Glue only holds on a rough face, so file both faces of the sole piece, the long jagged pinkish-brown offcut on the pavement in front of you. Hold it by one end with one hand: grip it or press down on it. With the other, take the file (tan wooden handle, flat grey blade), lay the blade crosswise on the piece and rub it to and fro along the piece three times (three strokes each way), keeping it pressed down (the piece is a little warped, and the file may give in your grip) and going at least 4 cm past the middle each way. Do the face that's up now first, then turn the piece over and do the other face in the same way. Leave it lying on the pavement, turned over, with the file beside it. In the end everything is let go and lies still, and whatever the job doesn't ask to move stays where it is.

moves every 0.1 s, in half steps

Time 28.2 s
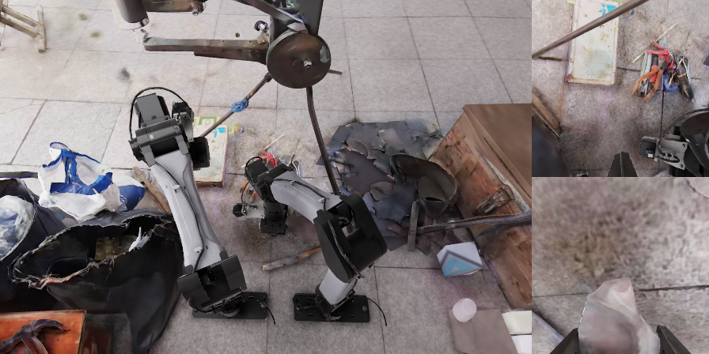C559 R506723340503600497512503599058 L460661359514586549598482503000

R514500501504444506490
R512504503504444508490
R510510504506444508490
R508514504506448508490
R502514508506456508490
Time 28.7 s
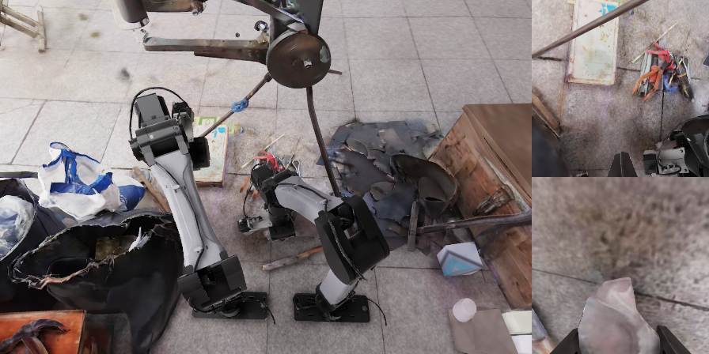C559 R509727338504600496478505597058 L460661359514586549598482503000

R499506512506468508490
R497506512506482508490
R498508510506490508490
R498510506504496506490
R498510508504500506490
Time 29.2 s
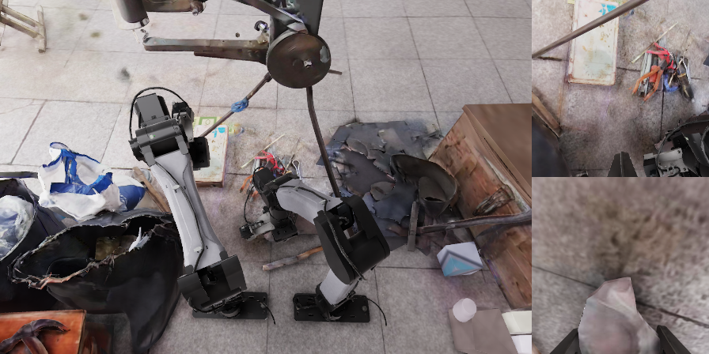C559 R509730338503600498467503594058 L460661359514586549598482503000

R496512508504502506490
R498512506
R498508506
R498504506
R498504506
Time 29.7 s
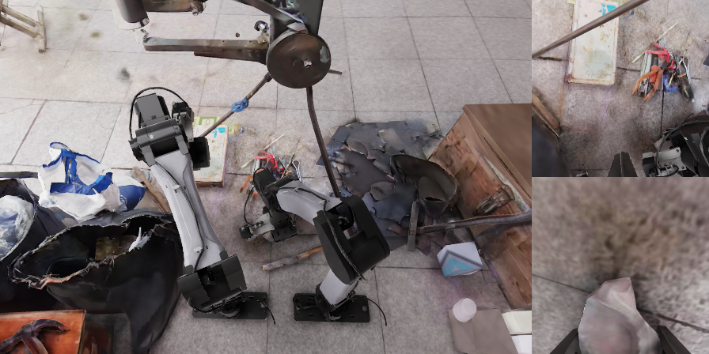C559 R509731339502600500467501594058 L460661359514586549598482503000

R500504504
R500504502
R502504502
R502504502
R502504502
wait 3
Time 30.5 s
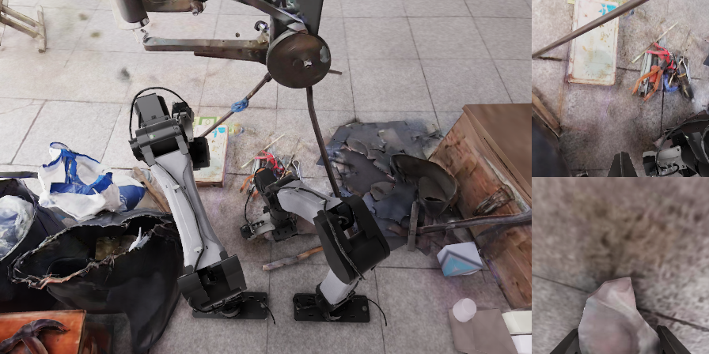C559 R509731340501600500467500595058 L460661359514586549598482503000

hold
hold
hold
R498500498498500500521
R498500498498500500521
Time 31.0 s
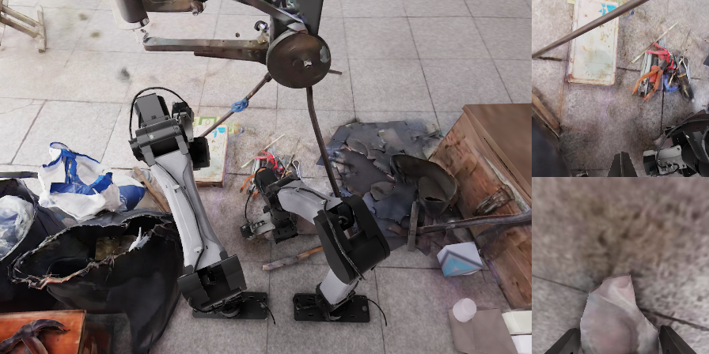C559 R509731340501600500468500595070 L460661359514586549598482503000

R498500498498500500514
hold
hold
hold
R498480498
R498458498
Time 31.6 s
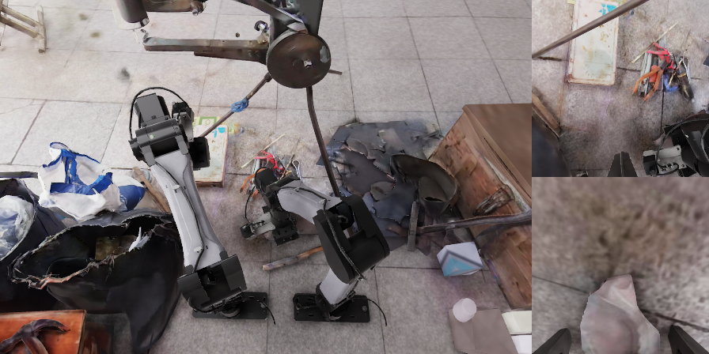C559 R509731340501600500468501595077 L460661359514586549598482503000

R511448485494494506500 L518524491498498490500
R525442471491486512500 L537546484495498482500
R540440454487482517500 L553568476493498474500
R528452459489484515500 L545544480497498478500
R531470441485482517500 L547536482501496476500
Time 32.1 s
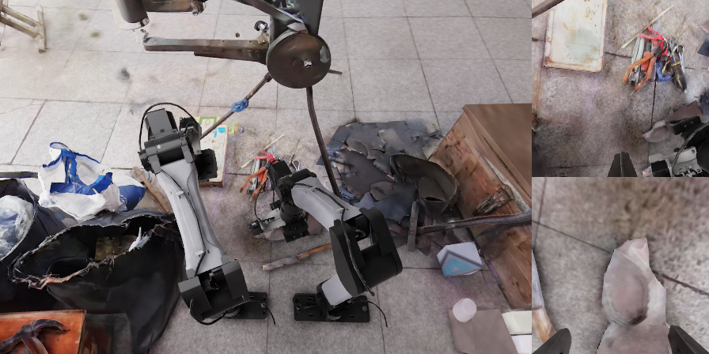C559 R514723338495600497463501593077 L465670356522587544596474504000

R539486426481482521500 L553540482501496472500
R550488416481484525500 L565558473494496466500
R546496418485488529493 L569560471490494464500
R538506420490490535493 L567558473490494462500
R532514422492492534486 L565556473490494464500
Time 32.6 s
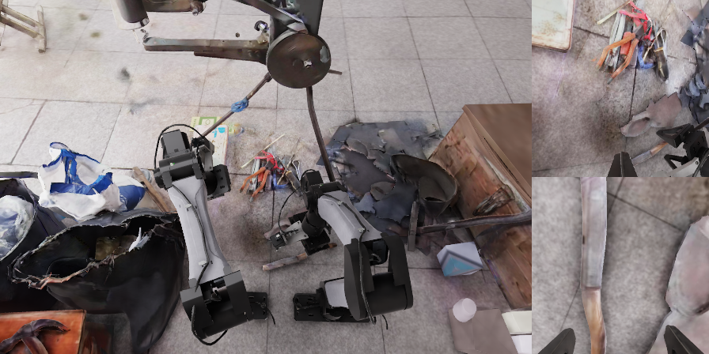C559 R526725326482598489461504592069 L475682351537584539590457508000

R515506443495490528486 L565558471488494462500
R496494466499488520486 L567558469488496462500
R485490481499488512486 L565556469486496465500
R487490481498494508486 L565556469484496465500
R489490480496496506491 L565558469484496465500
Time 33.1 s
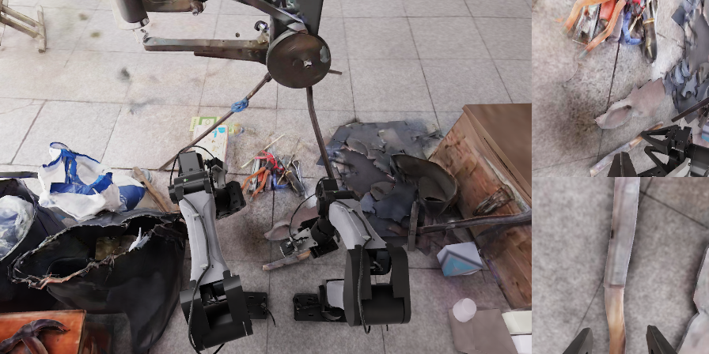C559 R528726323475596488459501591042 L486695345552579531580442515000

R489490480496498506500 L561558469482496465500
R489490480496498506500 L559560469480496465500
R489490480496498506500 L555556473482496467500
R491492480496498506500 L551552476483496469500
R491492480496498506500 L541540480485496475500
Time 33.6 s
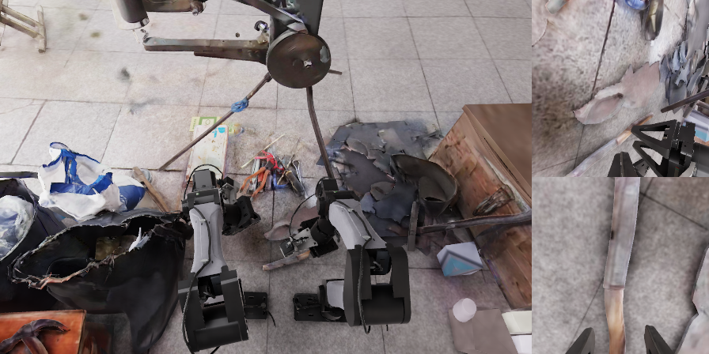C559 R528726323475596488458500591040 L496707340565572524569431523000

R491492480496498506500 L533534484487496477500
R491492480496498506500 L527532485487498481500
R491492480496498504500 L525534483485498483500
R491492480496498504500 L523530481485498485500
R491492480496500504500 L521526481487498485500
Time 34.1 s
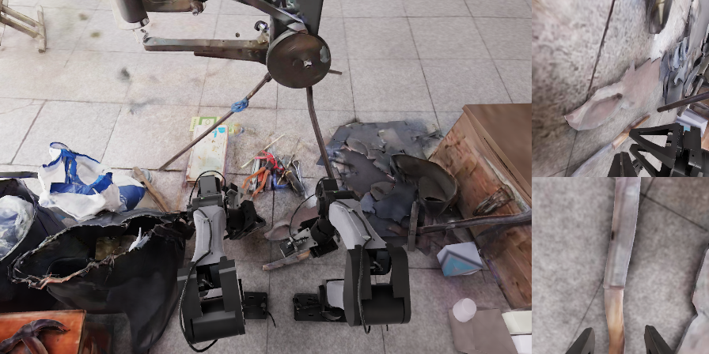C559 R528726323475596488458500591040 L499712339570568521563427526000

R491492480496500504500 L519522481487498487500
R491492480496500504500 L519522481487498487500
R491492480496498504500 L519522479487498487500
R491492480496498504500 L517522477485498489500
R493492482496500504500 L515516479488500491500
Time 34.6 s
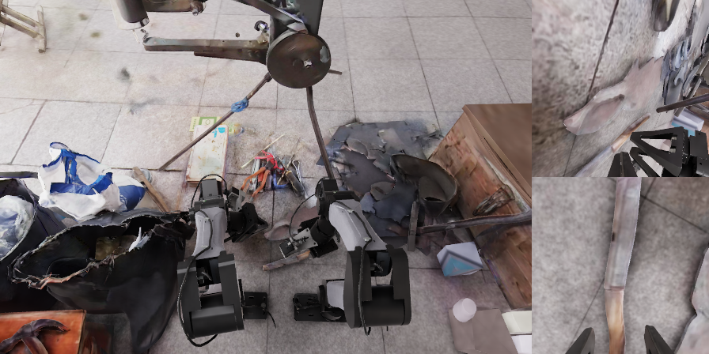C559 R528726323474596488458500591040 L500715339572566520560426529000

R493494482496500504500 L513512481490500490500
R493494482 L513510479490500492500
R493494482 L511510479490500492500
R493494484 L511510477490500492500
R493496484 L511510477490500492500
R493496484 L511510477490500492500
R493496484 L511510477490500492500
R493496484 L511510477490500492500
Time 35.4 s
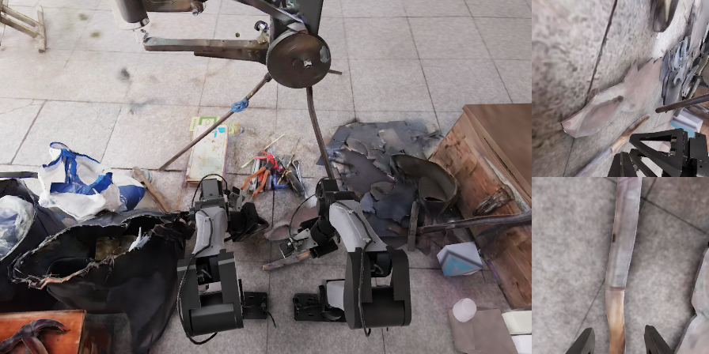C559 R528725322474596488458500591040 L500715339573565520560425529000

R495496484 L511510477488500493500
R495496486 L509506482490500494500
R496496490 L505502488494500496500
R498498492 L506502490494500496500
R498498494 L504502490494500498500
R498498494 L504502490494500498500
R498498494 L504502490494500498500
R498498494 L504502490
R498498494 L504502490
R498498494 L504502490
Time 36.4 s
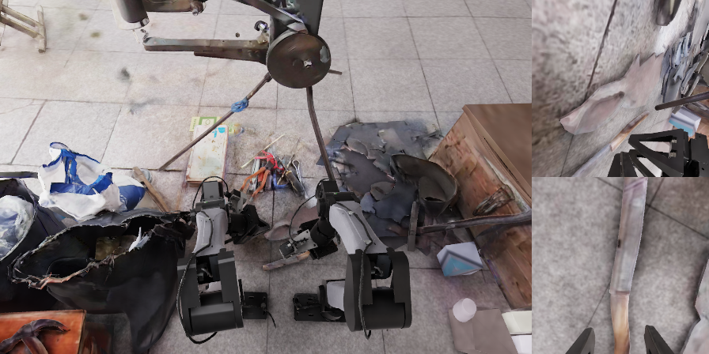C559 R527725321473595487458500591040 L501716338574565519558424530000

R498498494 L504502492
L504502492
L502502494
L502502494
L502500496
L500500496
L500500496
L500500496
R498510500500498500494 L500500496
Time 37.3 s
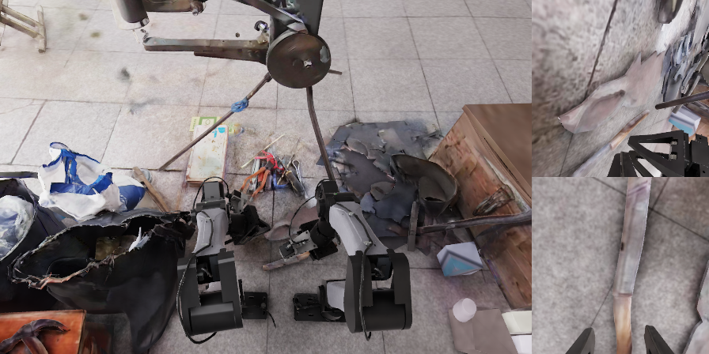C559 R527725320473595486457501590039 L502716337574565518558425531000

R494518500500496500493 L500500496
R494524502 L500500496
R495518512
R497520518 L500500496
R497522520
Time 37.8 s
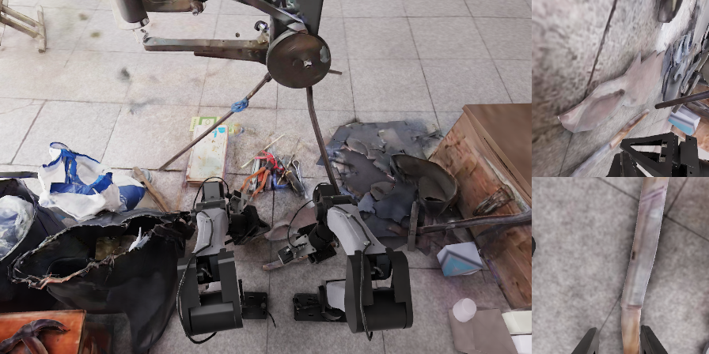C559 R526727318473595484455502589034 L502716337574564518558425531000

R497526518
R497526520
R497522520
R497518518
R499514516
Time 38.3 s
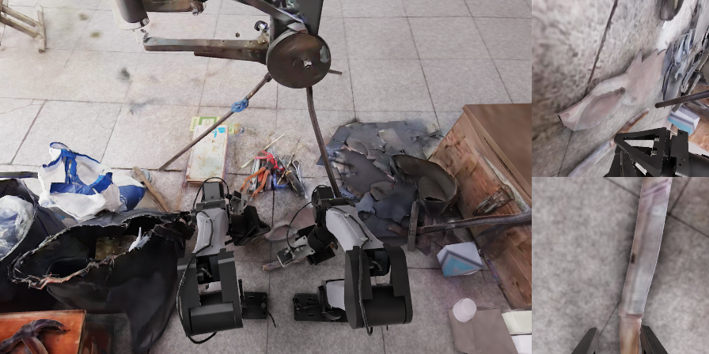C559 R526730318473595484455502589034 L502716337575564517558425532000

R499510518
R499510518
R499508516
R499508516
R501508516
R501508516
R501508516504500500466
R501508516504500500466
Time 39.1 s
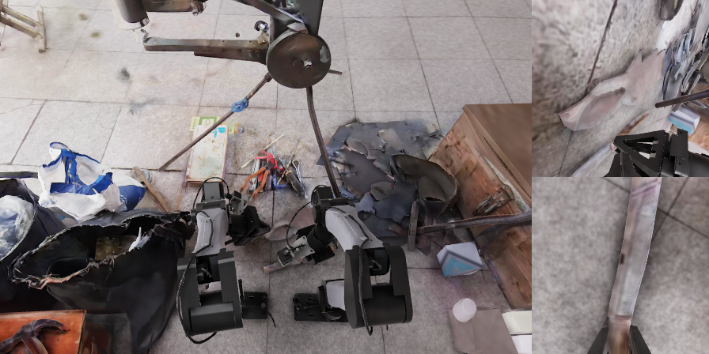C559 R525730318473595485455501589016 L502716337575564517558425532000

R501508514502500500484
R501508514502500500484
R501508514502500500484
R501482516
R501456516
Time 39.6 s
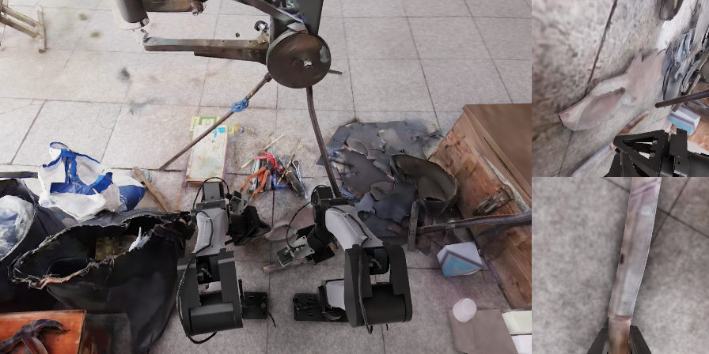C559 R525730318473595484455502589017 L502716337575564517558425532000

R507438516504512498490 L502530504500496502500
R515430513504524496490 L502560508500494502500
R516442505500528494490 L501568512498492502500
R520448501496538492490 L499542522504492504500
R524450503496544490490 L495512532512494505500
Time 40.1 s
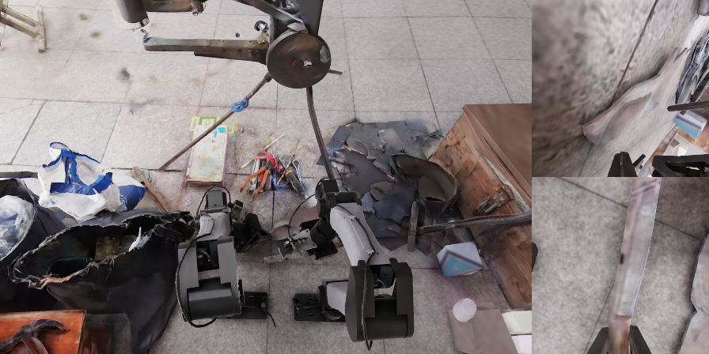C559 R527721320472595488467502594017 L503725335575565515557426536000

R526452509498550490490 L495502528512494505500
R529454513499554488490 L495502520508496506500
R529462513499554488490 L497502514504496504500
R529466515499556488490 L497504512504496504500
R529470519501556488490 L497504512504496504500
